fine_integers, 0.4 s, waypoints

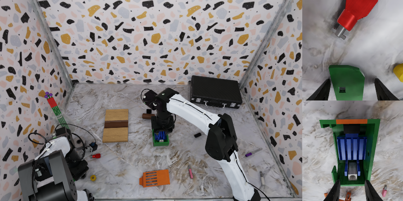R 323 7 100, -1 -1 -100, 4 -100 1, 39. L 170 390 13, -1 -2 -100, -63 -77 2, 73. Camera -136 88 848, 66 -4 -75, -2 -100 3
32311,705,9959,31295,629,-102,3897,17018,39002,1339,29410,-10474,-69,7312

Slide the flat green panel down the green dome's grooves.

32304,699,9949,31292,629,-107,3865,17454,39260,1224,29511,-10518,31,1124
